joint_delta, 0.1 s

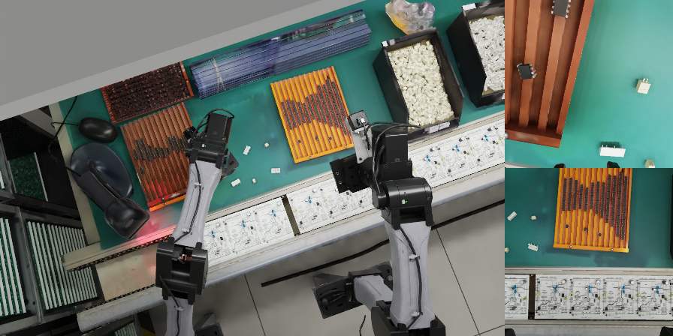R joints -13 77 98 -83 -5 -13, 280 -277 316, 46 -2 -89, 1 -100 2, 92. L joints -30 132 115 -71 1 -47, 395 6 69, 2 -1 -100, 29 -96 2, 27. Camera 149 -5 1337, 18 -6 -98, -33 -94 0

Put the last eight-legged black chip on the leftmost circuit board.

L538530568449495516501
